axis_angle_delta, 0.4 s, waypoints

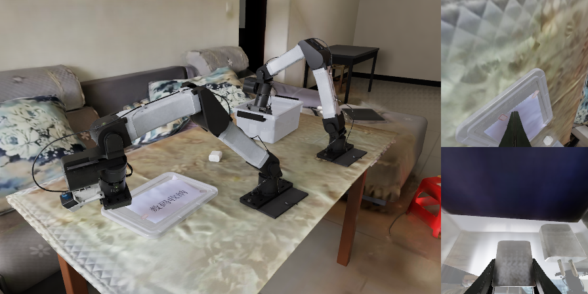R 344 -125 59, -3 41 -91, -99 -13 -3, 41. L 175 662 83, 48 -13 -87, 84 -23 49, 0. Camera -533 988 553, 64 -66 -39, -71 -70 0

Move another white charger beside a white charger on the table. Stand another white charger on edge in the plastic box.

right position: -0.4 -0.1 -1.8; rotation: 0.21 0.94 0.28 1.4; gripper: 3.1
left position: 0.0 0.0 0.0; rotation: 0.28 -0.51 -0.82 0.3
